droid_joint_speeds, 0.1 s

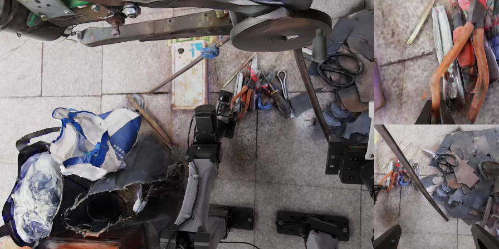R joints -12 76 99 -84 -7 -11, 276 -173 309, 49 2 -87, 1 -100 -2, 92. L joints 2 90 42 -11 11 15, 347 120 26, 49 -16 -85, -29 -96 1, 11. Camera 300 -1 855, 1 30 -96, 0 -96 -30

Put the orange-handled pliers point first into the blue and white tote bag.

[0.00, 0.00, 0.00, 0.00, 0.00, 0.00, 0.00, -0.01, -0.55, 0.16, -0.60, -0.04, 0.01, 1.00]
